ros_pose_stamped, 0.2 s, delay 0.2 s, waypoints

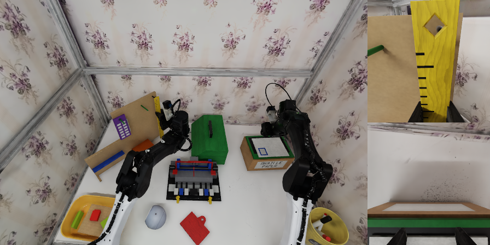R 568 -388 149, 46 4 -88, 9 -100 0, 50. L 605 177 237, 68 73 0, 73 -68 0, 25. Camera -55 17 851, 69 4 -72, 5 -100 -1
right_pose: {position: {x: 0.5677, y: -0.3877, z: 0.1486}, orientation: {x: -0.970, y: -0.043, z: -0.240, w: 0.011}}
right_gripper: {position: 0.0498}
left_pose: {position: {x: 0.6049, y: 0.1766, z: 0.2371}, orientation: {x: -0.648, y: -0.280, z: -0.650, w: 0.282}}
left_gripper: {position: 0.0254}

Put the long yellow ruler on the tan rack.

right_pose: {position: {x: 0.5676, y: -0.3880, z: 0.1485}, orientation: {x: -0.970, y: -0.043, z: -0.240, w: 0.008}}
left_pose: {position: {x: 0.6140, y: 0.1810, z: 0.2341}, orientation: {x: -0.655, y: -0.272, z: -0.650, w: 0.271}}
left_gripper: {position: 0.0000}
